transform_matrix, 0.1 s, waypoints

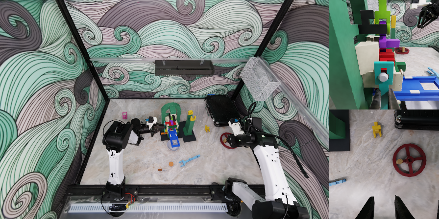R 235 -321 190, 46 6 -88, 14 -99 0, 30. L 370 64 122, 17 -99 1, -99 -17 -2, 11. Camera -126 57 887, 64 0 -76, 0 -100 0
right matrix: 0.874 0.142 0.464 0.235 0.127 -0.990 0.065 -0.321 0.469 0.002 -0.883 0.190; gripper: 0.030
left matrix: -0.018 -0.986 0.168 0.370 0.009 -0.168 -0.986 0.064 1.000 -0.017 0.012 0.122; gripper: 0.011

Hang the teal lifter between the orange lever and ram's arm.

right matrix: 0.875 0.147 0.461 0.234 0.129 -0.989 0.070 -0.321 0.466 -0.002 -0.885 0.190; gripper: 0.031
left matrix: 0.015 -0.984 0.177 0.370 0.000 -0.177 -0.984 0.066 1.000 0.015 -0.002 0.108; gripper: 0.000
